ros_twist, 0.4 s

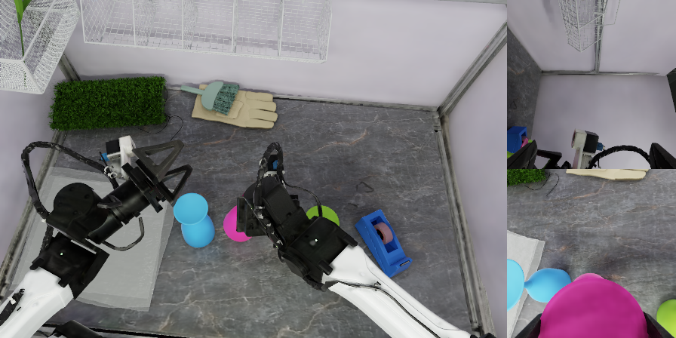R 300 -32 218, 59 32 -74, 23 -95 -22, 75. L 323 116 336, 74 -68 3, -3 2 100, 91. Camera 14 -29 913, 47 2 -88, 8 -100 2

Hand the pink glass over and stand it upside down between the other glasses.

right_twist: {linear: {x: -0.003, y: 0.014, z: -0.066}, angular: {x: -0.29, y: 0.05, z: 0.04}}
right_gripper: {position: 0.064}
left_twist: {linear: {x: 0.000, y: 0.001, z: -0.001}, angular: {x: 0.00, y: 0.00, z: 0.00}}
left_gripper: {position: 0.091}
